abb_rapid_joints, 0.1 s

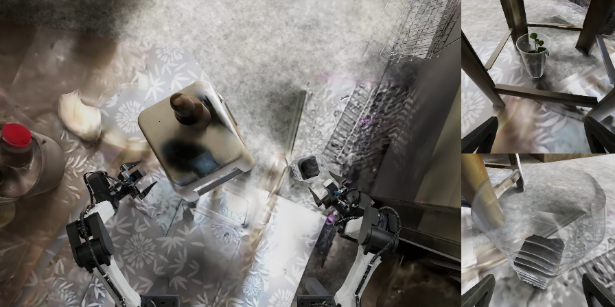R joints -20 162 55 66 -51 -36, 414 -316 -325, 72 56 -42, 62 -78 3, 94. L joints 23 151 72 13 57 62, 447 336 -287, 53 -69 -50, -79 -61 -1, 93. Camera 433 17 1220, 6 1 -100, 0 -100 -1
T_ROB_R: MoveAbsJ [-20.4,162.1,55.2,65.7,-50.6,-36.2], vmax, fine, tool0;
T_ROB_R: g_MoveTo 94.0;
T_ROB_L: MoveAbsJ [22.7,151.1,72.4,12.9,57.0,62.5], vmax, fine, tool0;
T_ROB_L: g_MoveTo 93.0;

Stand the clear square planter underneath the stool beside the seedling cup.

T_ROB_R: MoveAbsJ [-15.9,163.5,55.5,70.4,-43.4,-27.3], vmax, fine, tool0;
T_ROB_L: MoveAbsJ [22.7,151.3,72.2,13.4,56.8,62.3], vmax, fine, tool0;
T_ROB_L: g_MoveTo 94.0;
